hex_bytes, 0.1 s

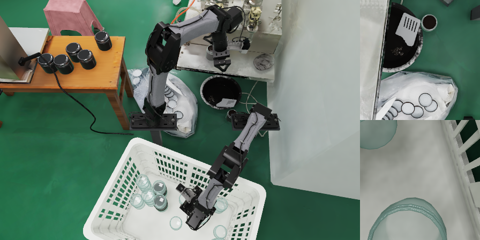R 39 1235 201, -37 86 35, 64 -4 77, 84. L 187 822 709, 26 97 -1, -1 -1 -100, 91. Camera 1302, 0 89 46, 100 0 0

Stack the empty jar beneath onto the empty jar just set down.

89C7C372C8727A075F224800800800800800800004
